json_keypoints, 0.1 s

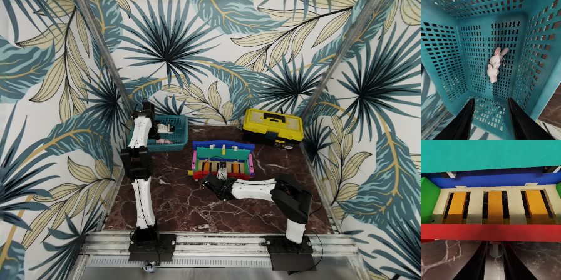R 294 -4 56, 70 -3 -72, -6 -100 -1, 26. L 544 370 130, 35 2 -93, -93 -8 -35, 56. Camera -114 68 893, 63 -1 -78, 0 -100 2
{"right": {"points": [210.1, -0.7, 141.9, 295.1, 18.8, 56.3, 292.4, -27.6, 55.7]}, "left": {"points": [501.4, 368.1, 242.4, 508.7, 367.1, 116.8, 579.2, 372.9, 143.6]}}

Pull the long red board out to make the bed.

{"right": {"points": [210.1, -0.9, 141.6, 295.0, 16.0, 55.9, 292.7, -25.3, 55.4]}, "left": {"points": [501.7, 368.0, 242.2, 508.8, 367.2, 116.6, 579.6, 373.0, 143.5]}}
